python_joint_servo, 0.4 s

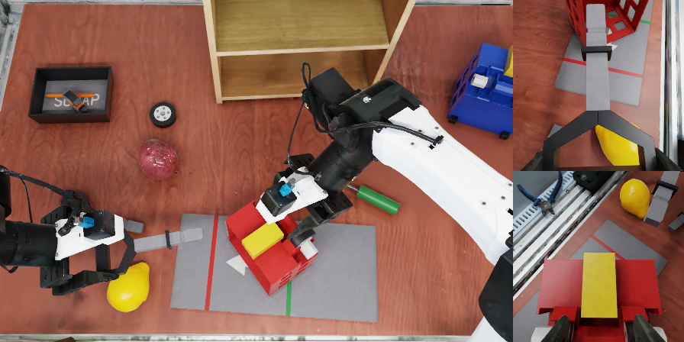R joints 33 107 89 -75 -45 -94, 221 -21 172, -41 58 -70, 82 58 0, 51. L joints 17 69 49 -76 42 99, 180 240 149, 10 -66 -75, -99 -17 1, 76. Camera 22 22 855, 37 0 -93, 0 -100 0
right.servo_j([0.570, 1.861, 1.550, -1.303, -0.786, -1.634])
right.gripper.move(0.051)
left.servo_j([0.289, 1.208, 0.856, -1.332, 0.725, 1.727])
left.gripper.move(0.076)

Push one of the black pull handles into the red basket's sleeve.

right.servo_j([0.598, 1.854, 1.513, -1.240, -0.792, -1.594])
right.gripper.move(0.052)
left.servo_j([0.290, 1.208, 0.856, -1.332, 0.725, 1.728])
left.gripper.move(0.034)
